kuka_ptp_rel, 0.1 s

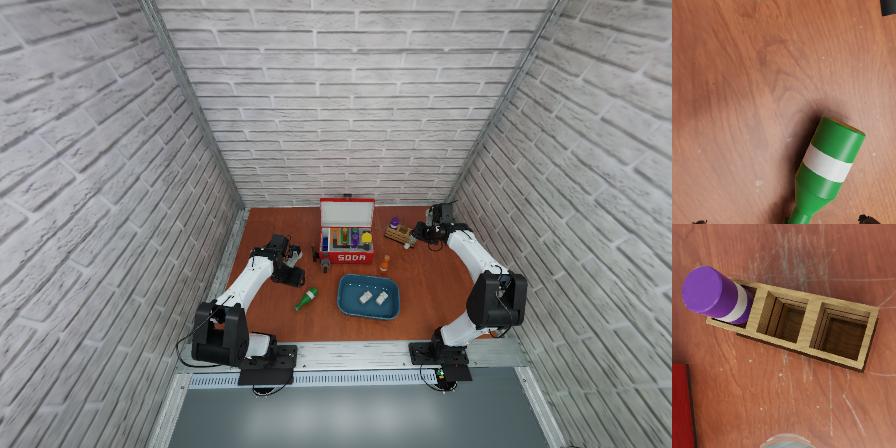R joints -1 91 73 -36 -8 20, 420 -291 166, 57 13 -81, -23 -92 -31, 36. L joints -9 78 54 -56 14 7, 244 218 103, 11 -27 -95, -32 -92 23, 62. Camera -124 69 906, 63 -1 -77, -2 -100 0

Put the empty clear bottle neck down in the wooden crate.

R: PTP_REL {A1 0.48, A2 0.10, A3 0.00, A4 0.53, A5 1.89, A6 -2.09}
R: GRIP(0.0)
L: PTP_REL {A1 -0.01, A2 0.03, A3 0.08, A4 -0.05, A5 0.01, A6 -0.09}
L: GRIP(61.8)
